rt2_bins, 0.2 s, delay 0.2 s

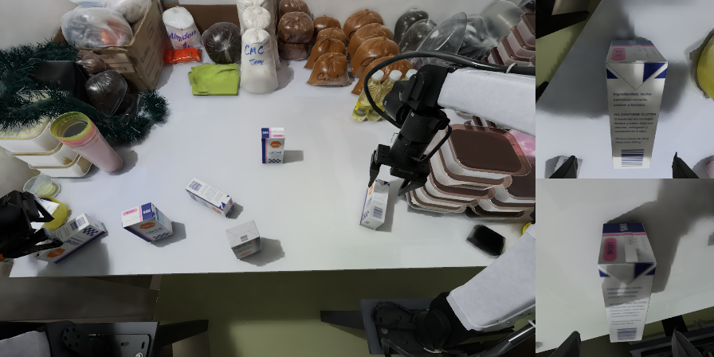R 288 -306 96, -27 4 -96, -43 -90 8, 62. L 230 440 97, 8 -6 -99, 80 60 3, 65. Camera 55 -7 563, 50 -4 -86, -7 -100 0

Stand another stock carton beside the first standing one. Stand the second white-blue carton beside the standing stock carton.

0 128 128 128 128 128 128 83 128 128 128 128 128 128 73
